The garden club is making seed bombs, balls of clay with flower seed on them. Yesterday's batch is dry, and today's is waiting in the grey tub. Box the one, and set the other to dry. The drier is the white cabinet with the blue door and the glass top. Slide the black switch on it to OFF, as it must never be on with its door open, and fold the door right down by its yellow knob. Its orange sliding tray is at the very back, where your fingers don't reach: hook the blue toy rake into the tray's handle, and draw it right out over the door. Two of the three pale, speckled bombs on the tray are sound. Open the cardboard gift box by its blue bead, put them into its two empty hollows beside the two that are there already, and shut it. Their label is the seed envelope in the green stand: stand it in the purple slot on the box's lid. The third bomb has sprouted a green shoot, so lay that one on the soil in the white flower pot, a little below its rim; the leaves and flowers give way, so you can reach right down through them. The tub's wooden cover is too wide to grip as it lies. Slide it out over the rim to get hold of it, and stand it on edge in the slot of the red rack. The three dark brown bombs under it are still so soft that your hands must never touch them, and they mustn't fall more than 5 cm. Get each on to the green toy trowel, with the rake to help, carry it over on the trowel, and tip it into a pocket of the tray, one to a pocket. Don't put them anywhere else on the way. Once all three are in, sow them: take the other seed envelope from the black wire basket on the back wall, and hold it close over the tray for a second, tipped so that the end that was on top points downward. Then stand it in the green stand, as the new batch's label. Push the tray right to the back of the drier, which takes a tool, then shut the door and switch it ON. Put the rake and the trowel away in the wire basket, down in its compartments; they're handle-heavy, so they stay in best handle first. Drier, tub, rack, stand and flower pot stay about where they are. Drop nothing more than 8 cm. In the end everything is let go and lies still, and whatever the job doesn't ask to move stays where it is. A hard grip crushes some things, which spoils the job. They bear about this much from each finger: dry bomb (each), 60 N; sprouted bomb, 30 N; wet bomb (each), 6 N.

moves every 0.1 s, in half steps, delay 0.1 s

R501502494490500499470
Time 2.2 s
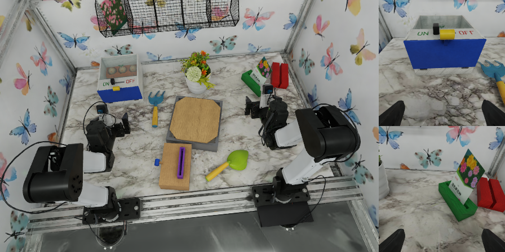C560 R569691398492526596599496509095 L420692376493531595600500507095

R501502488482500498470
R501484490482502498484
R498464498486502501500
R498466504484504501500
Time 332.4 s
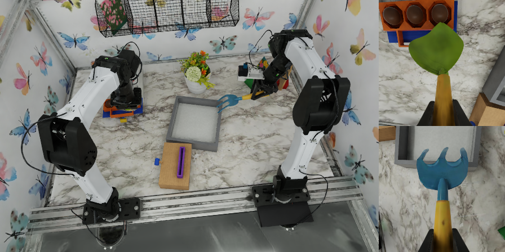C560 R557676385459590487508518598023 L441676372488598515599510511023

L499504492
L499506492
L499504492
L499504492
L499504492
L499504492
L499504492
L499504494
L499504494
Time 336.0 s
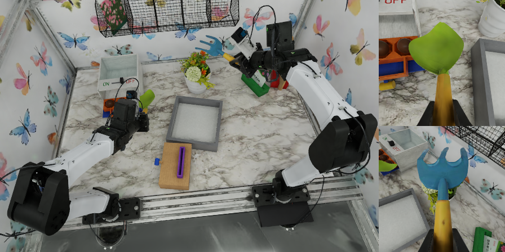C560 R535645403441554560563485576023 L451688373514564575599489491023

R470386580555546537490 L540454550560512481490
R470382580557548539490 L538468550554512483490
R470380580558548542490 L534474549550510485490
R472386584556550543490 L533496553541508488490
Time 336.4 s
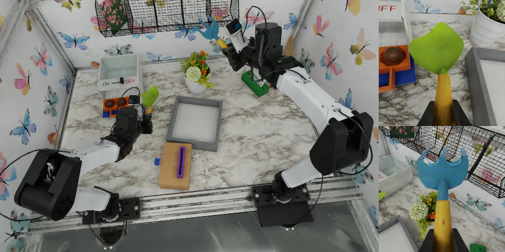C560 R528636411447535578577481561023 L455694377520552583598486486023

R474398588554550543490 L531514557535504489490
R474406590554552545490 L526524547529504491490
R476400586556554547490 L521522534525504492490
R474384584560554550490 L518500526527504492490
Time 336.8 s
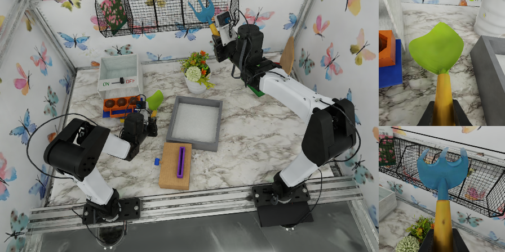C560 R520632422460515591589482542023 L457708381521552583598486484023

R476370580564554550490 L516488522527504492490
R463380577560546548490 L513496515521504494490
R451402574552538543490 L511510509514504495490
R469424547539526534490 L509498507514502495490
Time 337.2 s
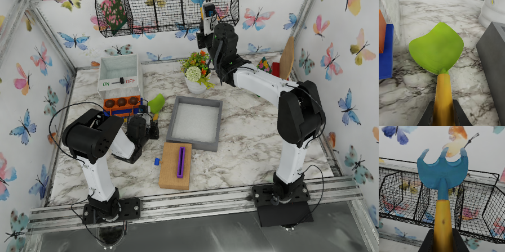C560 R510625436479491597597489520023 L457715382521550584598486484023

R494442520528518527490 L509486507512502497490
R518446500522514520490 L508486501508502499490
R520442496520510518490 L508486501508504499490
R516446498519508516490 L508486501508504499490
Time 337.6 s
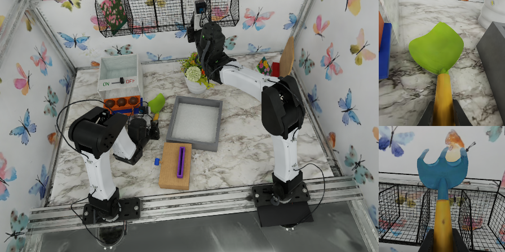C560 R506623440485484598599493514023 L457716383521548585598485484023

R512450497519506516490 L508486501508504499490
R512450497517506516490 L508486501508504499490
R512450497517506516490 L508486501508502499490
R512452497517506514490 L508486501508502499490
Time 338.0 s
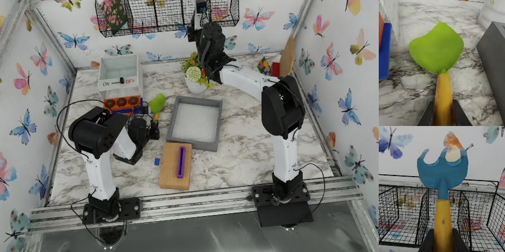C560 R506622440486483598599494513023 L457716383521548585598485484023

R510452497517506514490 L508486501508502499490
R510452497517506514490 L508486501506504497490
R510452497517506514490 L508486501506502497490
R512452499517504514490 L508486501506502499490
R512452499517504516490 L506486501508502499490
R508458499515504513490 L508486501506502499490
R506468497513504511490 L508486501506504497490
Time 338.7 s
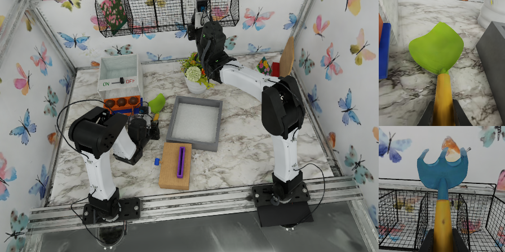C560 R506620440487481597599495512023 L457716383522548585598485483023

R506472499513504511490 L508486501506504499490
R506472499511504511490 L508486501506502499490
R506474501511502509490 L506486501508502499490
R506476501511502509490 L506486501508502499490
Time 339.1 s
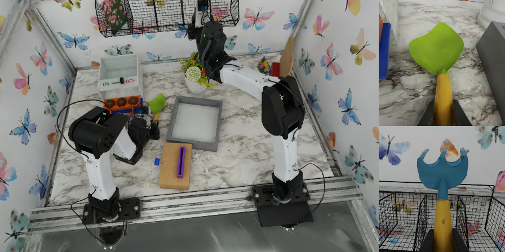C560 R507619440488480597599496511023 L457716383522548585598485483023

R504476500511502509490 L508486501506502497490
R502476498511502509490 L508486501506504497490
R504476498509502509490 L508486501506504499490
R504478500509502509490 L508486501508502499490
R504478500509502509490 L506486501508502499490
R504478500509502509490 L506486501508502499523
R504478500509502509490 L508486501506504497523
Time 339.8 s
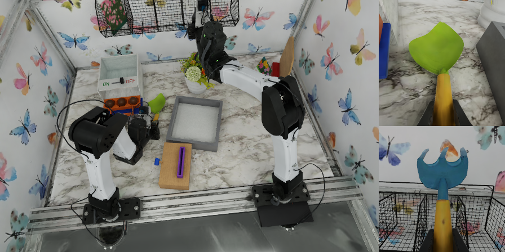C560 R507619440488480597599496511023 L457716383522548585598485483024

R504476500509502509490 L508486501506502499520
R504480500509502509490 L506490499506502499500
R502488500507502507490 L506490499506502499500
L506490499506502499500
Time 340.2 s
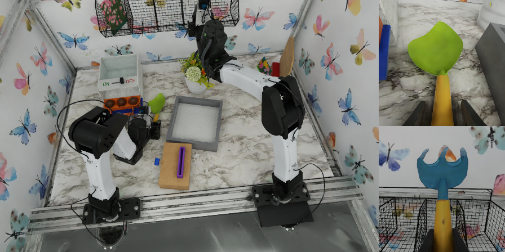C560 R507617440489477597599498510023 L458716383522547585597485483044

L506490499506502499500
L506490499506502499500
L506490499506502499500
L506490499506502499500
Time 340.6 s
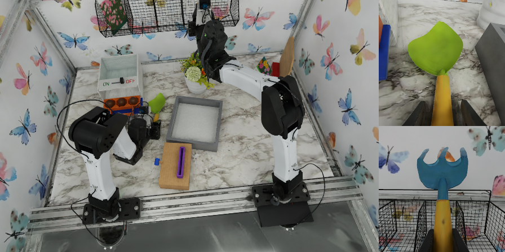C560 R508616440490475596599499510023 L458716383522547585597485483044

R493508528498498500490 L503482492498502502500
R489512553496498498490 L497476486489502505500
R485516573494498495490 L495454487489502505500
R486530583493498493490 L497436492492500503500
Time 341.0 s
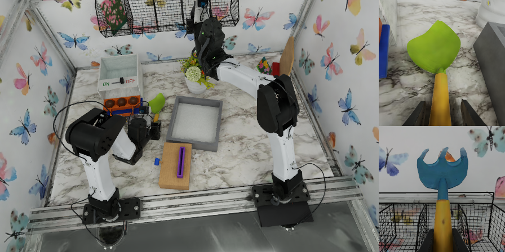C560 R506615444491473596600500509023 L458713382522549585597486483044

R489536577489496493490 L500430498498500500500
R488534567489496493490 L503428506504500498500
R487530553488494495490 L505428513508500497500
R487522551492494497490 L505448513506500497500
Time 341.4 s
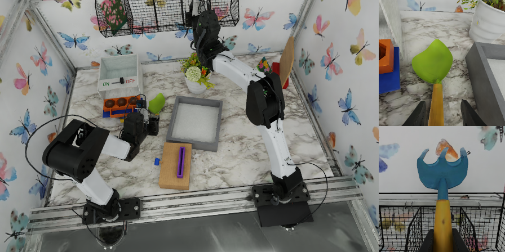C560 R505618456492474596600499508023 L458703382522547585597486482044

R489520549494496497490 L503466510
R492522541494496497490 L503478508
R495532536494496497490 L503480508
R495536532496496498490 L503476508
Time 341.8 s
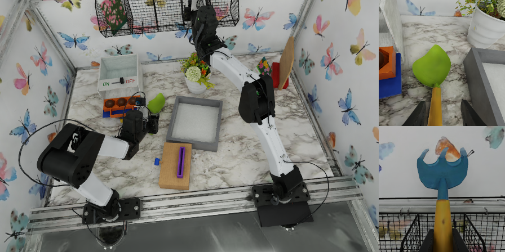C560 R504618462492472596600500508023 L458700382522547585597486482044

R494532526 L503474510
R494532520 L503474510
R497532512494496497490 L503472510506500497500
R497526508 L505472511506502497500
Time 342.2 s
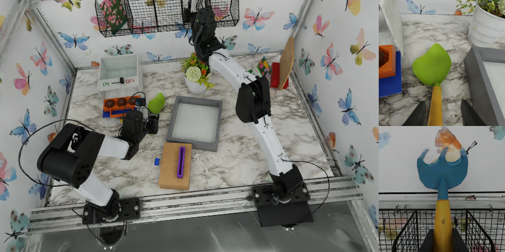C560 R504621466492472596600500508023 L458701382522548585597486482044

R497530508 L505472511506502497500
R497534510 L503472510506500499500
R499534510 L505472511506500499500
R499528508 L503472510506500499500
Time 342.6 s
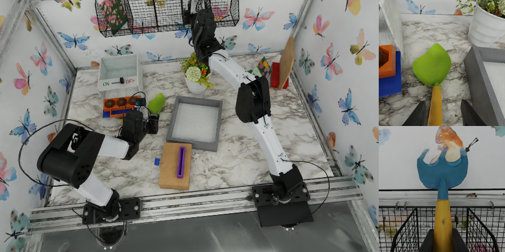C560 R504622466492472596600500508023 L458701382522548585597486482044

R497528508 L503472512506500497500
R497526508494498497490 L505470513506500497500
R497524506 L505470513506500497500
R497524506494498497490 L505470513506502497500
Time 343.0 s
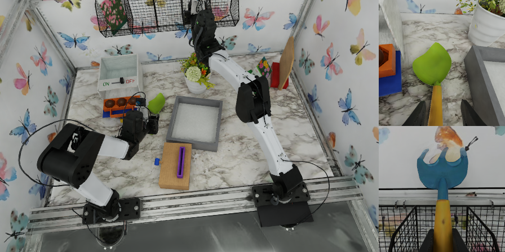C560 R504623466492472596600500508023 L458701382522548585597486482044

R497524506494498497490 L505470513506500497500
R497524506494498497490 L505470513506500497500
R497524506494498497490 L505470513508500497500
R497524506494498497490 L503470512508500497500
R497520506 L505470513508500497500
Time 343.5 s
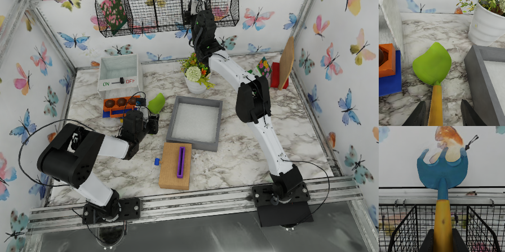C560 R504624466492473596600500508023 L458701382522548585597486483044

R500510504 L505470513508500497500
R500504502 L505470513508500497500
L505470513508500497500
R500504502 L505470513508500497500
R500504502 L503470510506500497500
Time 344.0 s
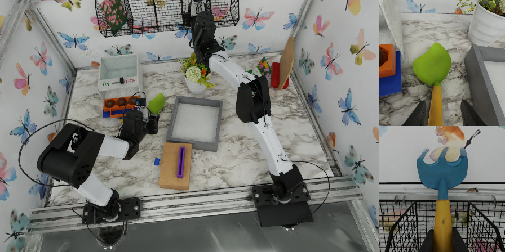C560 R504626467492474596600499509023 L458701382522548585597486482044

L503476508506500497500
L502488504
hold
R498504502
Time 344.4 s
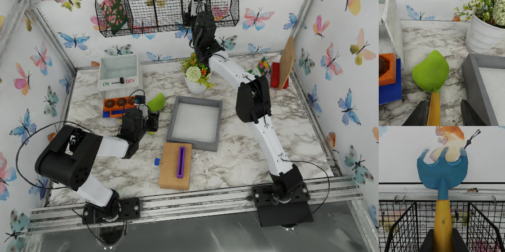C560 R504626467491474596600499509023 L459697383523545586597485482044

hold
hold
hold
hold
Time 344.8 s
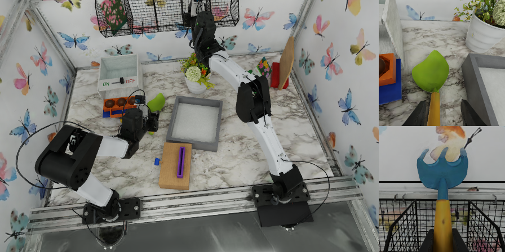C560 R504626467491475596600499509023 L459697383523545586597485482044

hold
hold
hold
R500496498502500500527
R500496498502500500527
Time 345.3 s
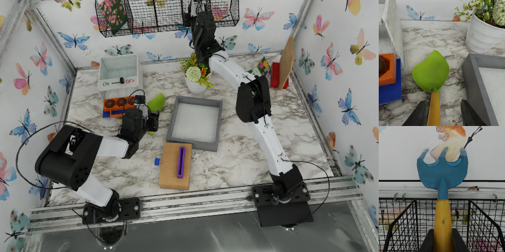C560 R504627467491475596600499509024 L459697383523545586597485482044

R500496498502500502523
R500496498
hold
R500496498
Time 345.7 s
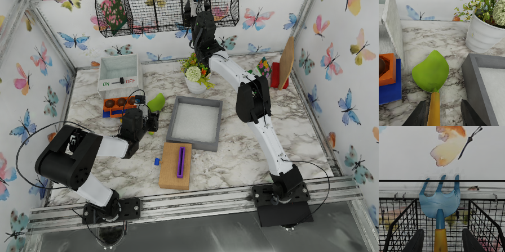C560 R504627467491475596600499509049 L459697383523545586597485482044

hold
hold
hold
hold
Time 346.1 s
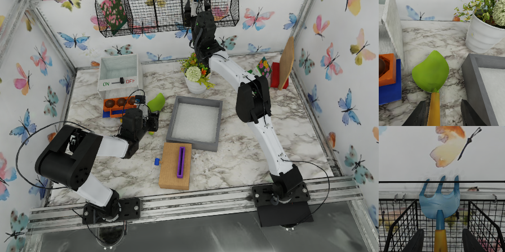C560 R504626467491474596600500509049 L459697383523545586597485482044

R509486471506502503500
R516472441511504507500
R521472408510504505500
R523470388506504505500
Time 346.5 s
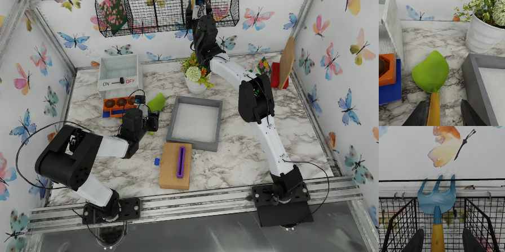C560 R506628464492473596600500508049 L459697383523545586597485482044

R510482366496496500500
R513480359490492497500
R542498373472486493500
R566520394455480490500
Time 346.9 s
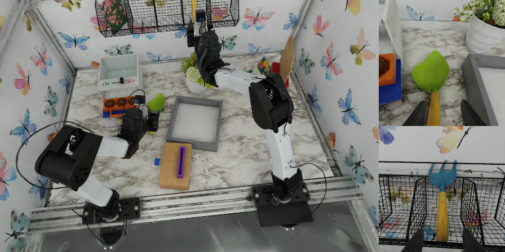C560 R506634444487483598599497513049 L459697383523545586597485482044

R582538419445478487500
R590556438439478482500
R587572448435478482500
R580588443434476480500
